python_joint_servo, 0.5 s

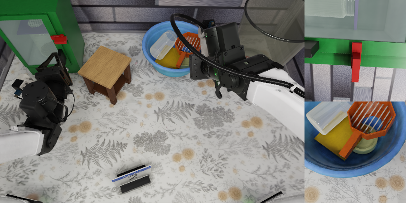R joints 23 90 73 -28 10 10, 416 -154 203, 70 11 -70, 16 -99 0, 50. L joints -12 88 27 62 -18 -95, 419 271 200, 99 11 -1, 0 6 100, 45. Camera -3 -2 709, 49 -2 -87, 0 -100 2
right.servo_j([0.405, 1.571, 1.267, -0.486, 0.174, 0.180])
right.gripper.move(0.050)
left.servo_j([-0.215, 1.542, 0.464, 1.076, -0.321, -1.651])
left.gripper.move(0.045)

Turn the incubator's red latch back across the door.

finish()
